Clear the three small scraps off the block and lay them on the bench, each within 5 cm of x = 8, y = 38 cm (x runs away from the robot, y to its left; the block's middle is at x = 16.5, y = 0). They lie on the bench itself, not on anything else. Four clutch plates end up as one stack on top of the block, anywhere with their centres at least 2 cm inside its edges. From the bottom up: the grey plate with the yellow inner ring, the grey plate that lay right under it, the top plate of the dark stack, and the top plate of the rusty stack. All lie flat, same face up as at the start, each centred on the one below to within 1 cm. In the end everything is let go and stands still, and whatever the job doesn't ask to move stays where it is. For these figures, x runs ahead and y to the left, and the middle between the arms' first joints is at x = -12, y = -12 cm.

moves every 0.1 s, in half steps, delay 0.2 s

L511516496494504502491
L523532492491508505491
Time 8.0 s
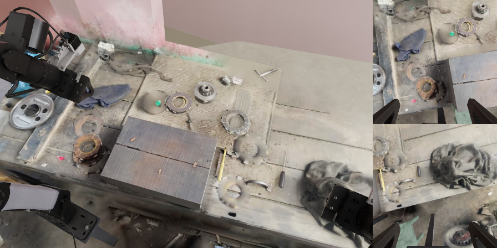C559 R586642281523586545589501454092 L428641358520588544591501458092

L538554489484512508477
L545566489482514510482
L540562494484510510490
L539564497485510512481
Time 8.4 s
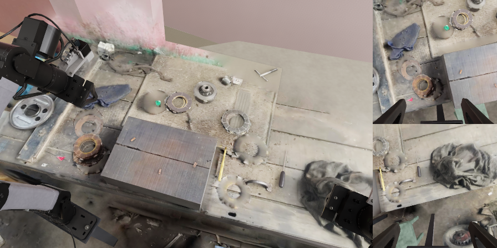C559 R586642281523586545589501454092 L434648355521591535587499450066

L540562499486510513482
L539560497488510513491
L539564495488510513482
L540566494486510515482
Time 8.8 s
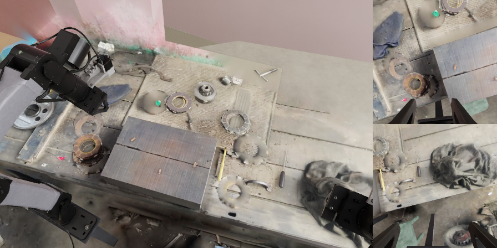C559 R586642281523586545589501454092 L441658353518596523582499443048

L537560496488508515490
L539564495486510515494
L538568493486510515494
L535564492486510515500
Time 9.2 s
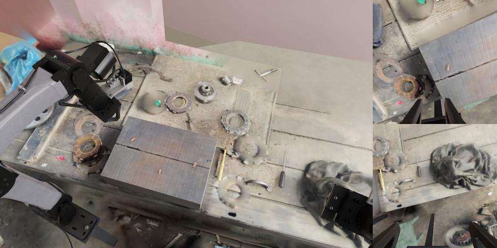C559 R586642281523586545589501454092 L448668351513598514577499436028

L533566493487510517500
L527560493489508517500
L523554494491508516500
L513540495494504513500
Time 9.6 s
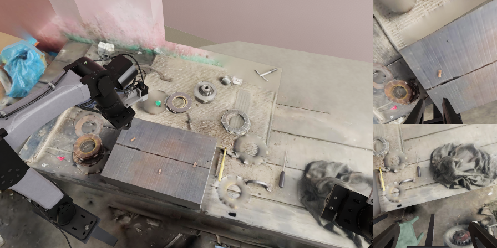C559 R586642281523586545589501454092 L455678349507600506572499431025

L503534497497502510500
L497532497498500507500
L497534497498498507500
L497530499498498507500
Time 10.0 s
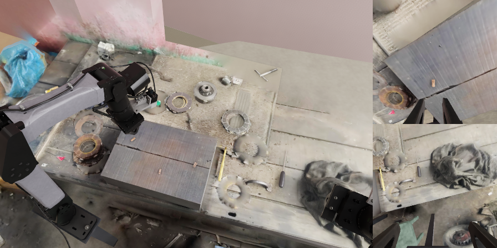C559 R586642281523586545589501454092 L458684348504600503570499429025

L499528498498498507500
L496526499498498507500
L493526498498498507500
L493526498498498507500
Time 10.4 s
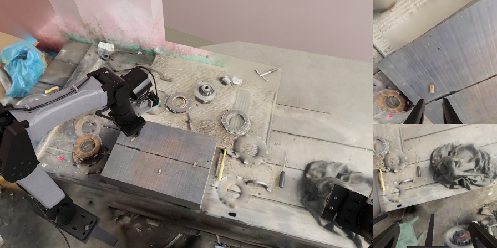C559 R586642281523586545589501454092 L459687348504600503570499429025

L492522496498498507500
L493516498498498507500
L490512497498500507500
L490510497498500507500
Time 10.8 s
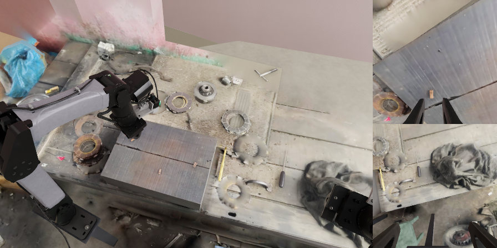C559 R586642281523586545589501454092 L459689348504600503570499429025

L490510495498500507500
L490508495498500507500
L490508495498500507500
L490506495498500507500
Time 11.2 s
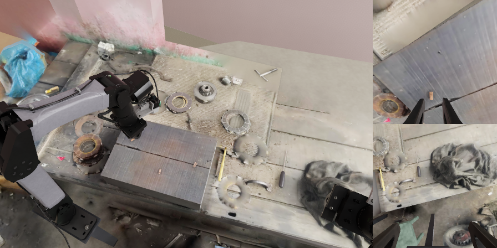C559 R586642281523586545589501454092 L459690349505600503570499429025

L490506495498500507500
L490506495498500507500
L490506495498500507500
L490506495498500507500
L490506495498500507500
L492506494498498505500
L495506498
L495504498
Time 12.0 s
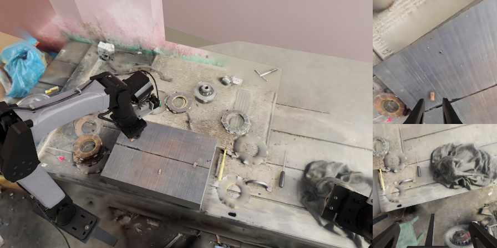C559 R586642281523586545589501454092 L459690349503600504570500429025

L497504497
L497504497
L497504497
L497502497
L497502497
L497502497
L497502497
L497502497
L497502497
L497502497
L497502497
hold
L495506498
L495510498497500503500
L493514498
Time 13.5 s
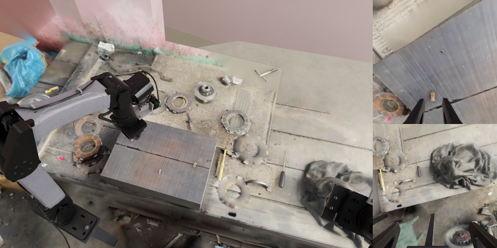C559 R586642281523586545589501454092 L458691349502600503571501429025

L494514500497500503500
L494510500
L497508503498500501500
L499510503496500501500
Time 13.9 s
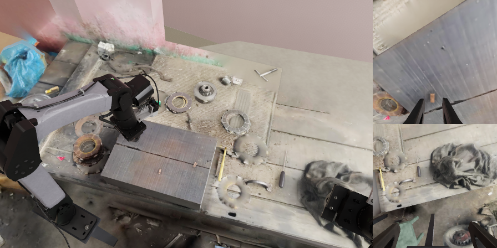C559 R586642281523586545589501454092 L457693347500600501571500429025

L499514504497502503500
L501514504497502503500
L501512504497502503500
L500500500500500500500
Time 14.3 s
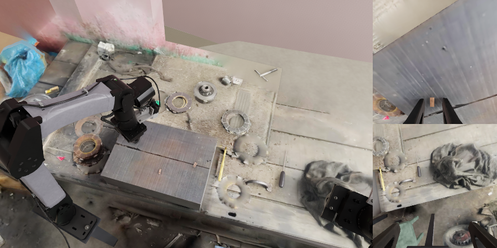C559 R586642281523586545589501454092 L457695347498600499571500429025

hold
L500498500
L498496501
hold
L498496501500500500475
L500496500500500500475
L498496501500500500492
hold
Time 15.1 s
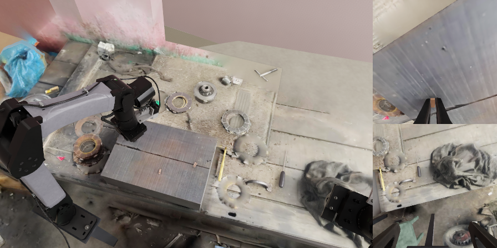C559 R586642281523586545589501454092 L457695347498600499571500429005

hold
hold
hold
hold
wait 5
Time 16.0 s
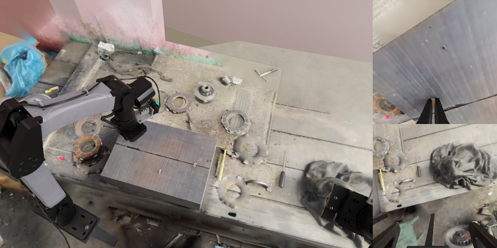C559 R586642281523586545589501454092 L457695347498600498571500429005

L503498503
L503498503
L503498503
L503498503
L503498503
L503498503
L503498503
L503498503
L503498501
L503498501
L503498503
L503498503
L503498503
L503498503
L503498503
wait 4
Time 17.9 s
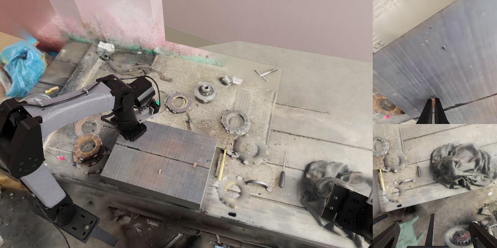C559 R586642281523586545589501454092 L457694347498600499571500429005

L498478501
L496458499
L467450503500496500497
L435456502499492503497
L411462501497488503497
L401464501498486501497
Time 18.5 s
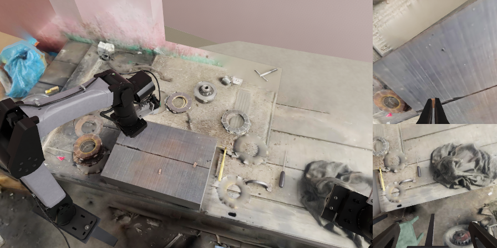C559 R586642281523586545589501454092 L455690349499600499572500431005

L400474499498488501496
L401484494496488501497
L401496490494488502497
L401500488494488502497
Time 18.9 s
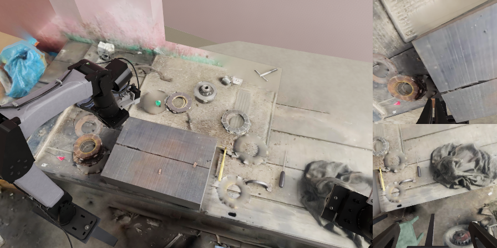C559 R586642281523586545589501454092 L441684353500600501579501439005

L403502489494490502497
L405502489496490501497
L408504490496490501497
L409504487496490501497
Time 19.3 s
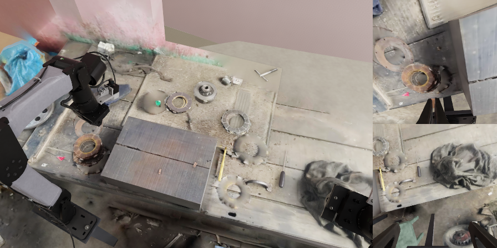C559 R586642281523586545589501454092 L426684356499600500585501447005

L409508489496488501497
L409512489498488501497
L412516491497490499497
L415528494497490499496
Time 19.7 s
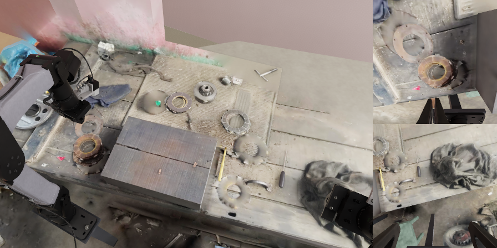C559 R586642281523586545589501454092 L412684358499600499590500456005

L420538501500490500497
L425548503500490500497
L432564507497490499497
L438576509500488500496
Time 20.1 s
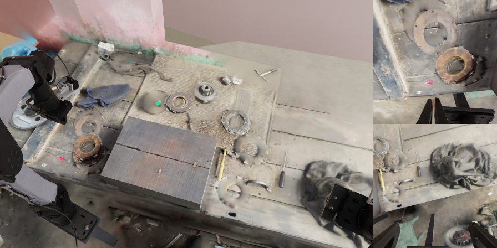C559 R586642281523586545589501454092 L398687358499600499594500465005

L444582509500488500497
L456588507502488499497
L467586509504488501497
L477582508504488501497
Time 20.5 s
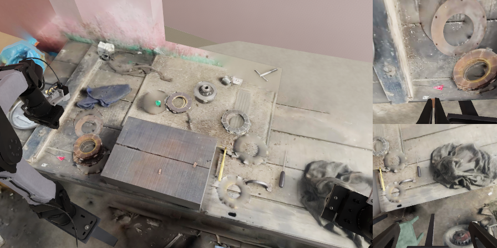C559 R586642281523586545589501454092 L389697359500600496596499472005

L484560508504490501497
L487550507504492501497
L490546501504492501497
L494548496502494499497
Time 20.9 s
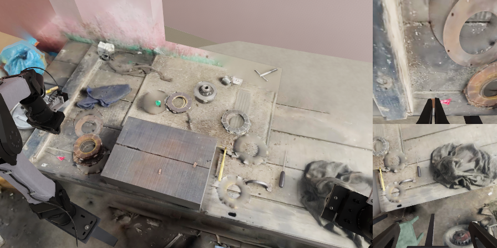C559 R586642281523586545589501454092 L386706360500600497597500475005

L495546493500494500497
L495540493500494500497
L497532492502494499497
L497530491500494500497
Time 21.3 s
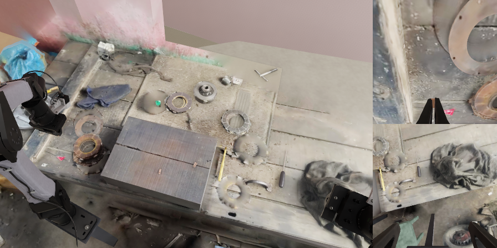C559 R586642281523586545589501454092 L386711361500600498597500476005

L499532490
L498534488499494498497
L499534485497494499497
L499528485
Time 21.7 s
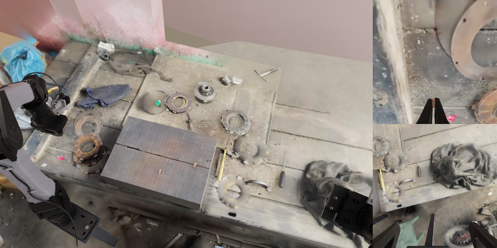C559 R586642281523586545589501454092 L386713361499600499597501476005

L498522488
L500520487
L499518485
L499518485
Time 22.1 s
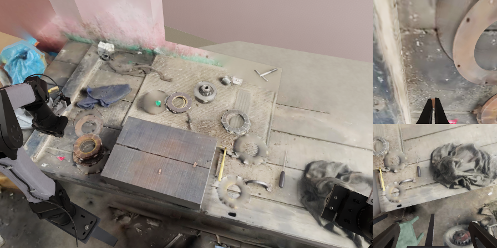C559 R586642281523586545589501454092 L386714361499600499597501476005

L499518485
L501518485
L501518485
L501518485
L499518485
L499518485
L500514487
L499512490
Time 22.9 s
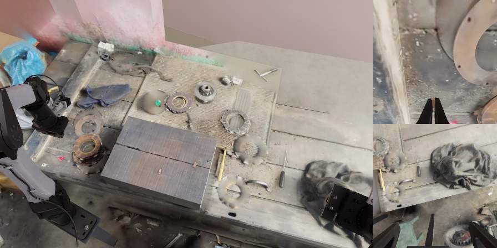C559 R586642281523586545589501454092 L386715361499600499597500477005

L499510490
L498510488
L498510488
L498510488
L500510489
L500510489
L499508492
L498506494
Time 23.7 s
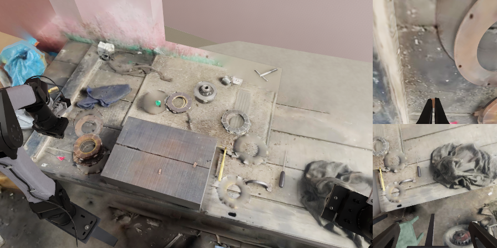C559 R586642281523586545589501454092 L386716360499600498597500477005

L498506494
L500506494
L500506494
L500506494
L499504496
L499504496
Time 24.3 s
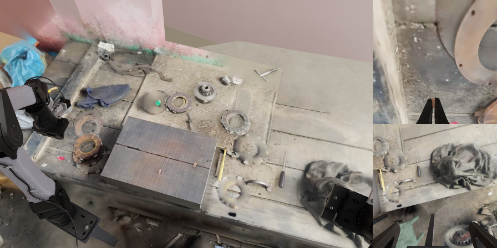C559 R586642281523586545589501454092 L386716360500600498598500478005

L499504498500500500516
L501504497500500500516
L501504497500500500512
L501504496
L501502496
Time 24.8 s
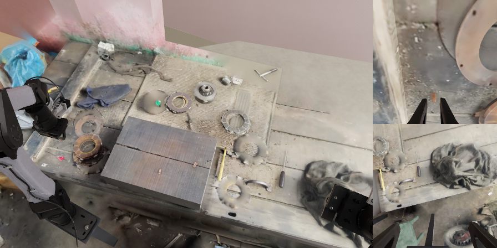C559 R586642281523586545589501454092 L386716360499600499598500478019

L501502496
L501480497
L501458497
L508416493499498498500
L513374495
L533350491504496499500
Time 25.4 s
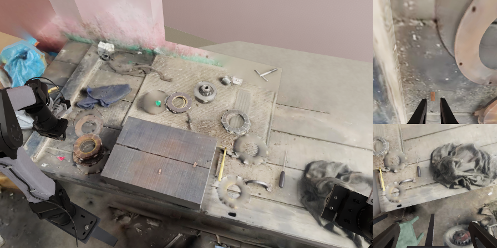C559 R586642281523586545589501454092 L386715359500600496598499478019

L553350475
L585376451496496495500
L605396438492496494500
L605424436492492494500
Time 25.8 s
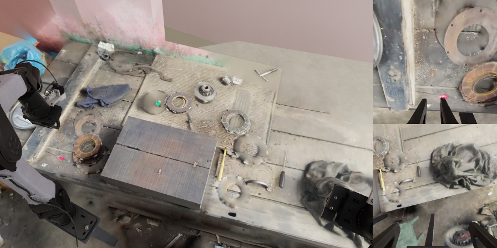C559 R586642281523586545589501454092 L391694360499600502598502479019

L598440442494490496500
L586452449499488496500
L585464451499488496500
L587474451499488496500
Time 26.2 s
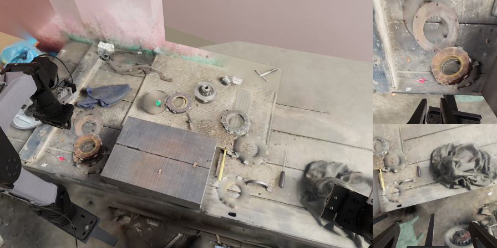C559 R586642281523586545589501454092 L407686353499600499598500479019

L586482449496488495500
L585490445496488495500
L582492444496488495500
L582492444496488495500
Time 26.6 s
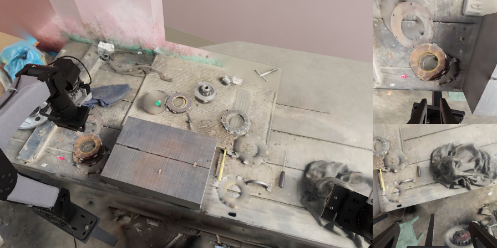C559 R586642281523586545589501454092 L420683348500600500598500480019

L581490446498488494500
L581492448498486494500
L578492450499486496500
L578492451499486496505
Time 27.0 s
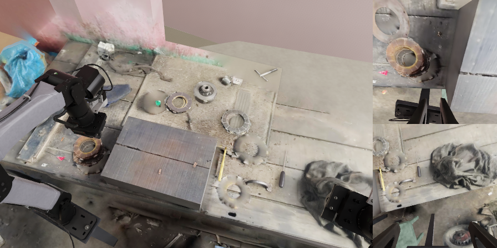C559 R586642281523586545589501454092 L434683342500600500598500481019

L580492455499486496505
L581492459499486496500
L586490466501486496500
L589486471502486493500
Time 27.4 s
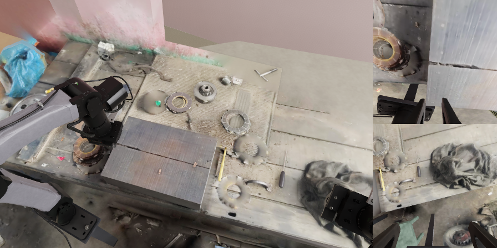C559 R586642281523586545589501454092 L447684334500600499598500483024

L593484474503486490500
L594486473503488490500
L596488473503488490500
L596488473503490490500
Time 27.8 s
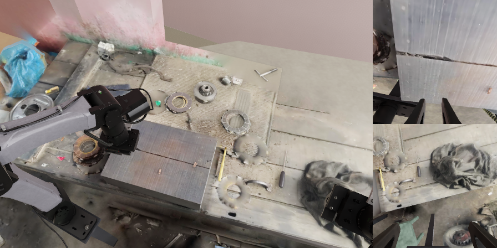C559 R586642281523586545589501454092 L459684329499600498599500486024

L594490471503490490500
L586490474503490490500
L577490477503490490500
L561490485503492490500
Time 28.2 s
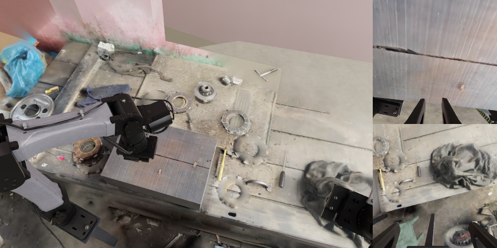C559 R586642281523586545589501454092 L472685323500600499599500488024

L547498490502494493500
L539504491502496493500
L535506492502498493500
L533504493502500493500
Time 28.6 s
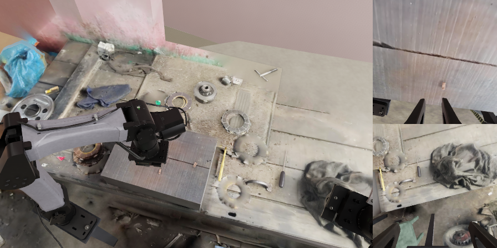C559 R586642281523586545589501454092 L478687321501600499600499491024

L530502494502500493500
L521506495
L518508496
L513512495
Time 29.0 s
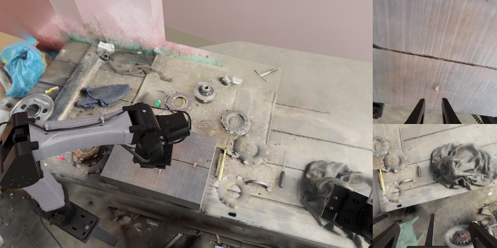C559 R586642281523586545589501454092 L481688321502600499600498492024

L508516493
L506514492
L506510492
L506506492
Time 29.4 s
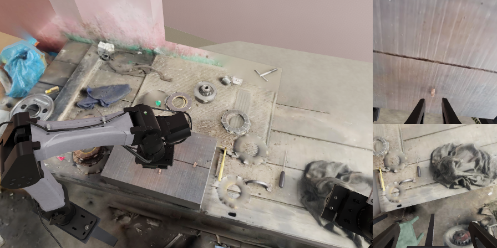C559 R586642281523586545589501454092 L482689321504600500600496492024

L506504492
L503504490
L503504490
L503504490
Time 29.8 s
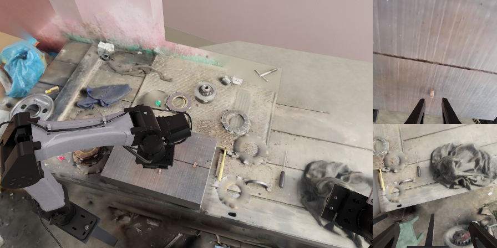C559 R586642281523586545589501454092 L483690321504600500600496492024

L503504490
L503504490
L502504493
L501504496
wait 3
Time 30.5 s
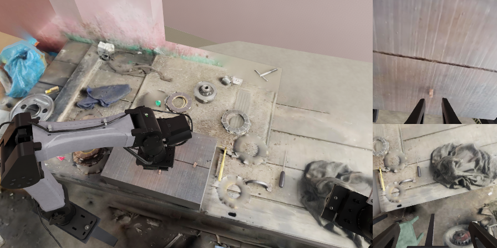C559 R586642281523586545589501454092 L483690321504600500600496491024

L499506498499500503500
L498510501
L498516501498500505500
L496516499498500505500
L498512501
L498510501498500505500
L498510501
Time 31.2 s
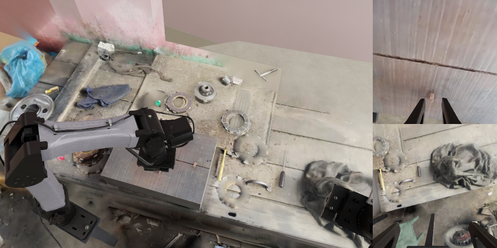C559 R586642281523586545589501454092 L483693320501600499600499491024

L498512501498500505500
L498512501
L498512501498500505500
L500500500500500500500
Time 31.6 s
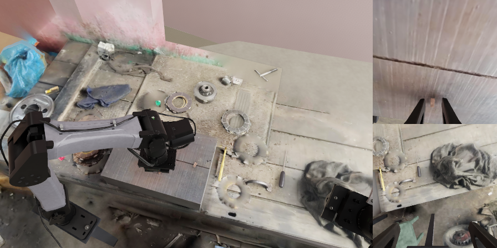C559 R586642281523586545589501454092 L482695320499600498600501491024

hold
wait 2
L500500500500500500477
L500500500500500500477
L498500501500500500491
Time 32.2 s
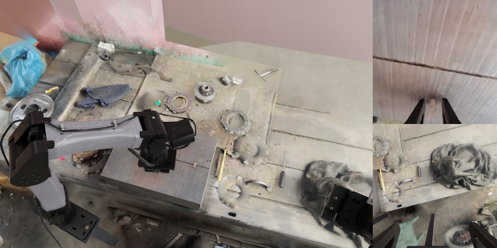C559 R586642281523586545589501454092 L483695320499600498600501491009

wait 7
L496478501
L492456503
L467446509
L443438518
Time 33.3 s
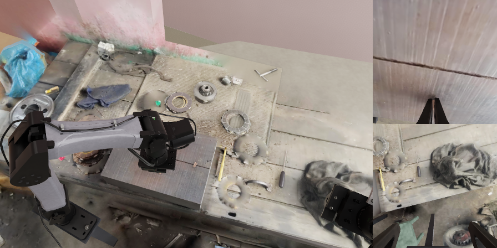C559 R586642281523586545589501454092 L482695320499600498600501491004

L420436526
L433448519
L424464514
L418478514498508505497
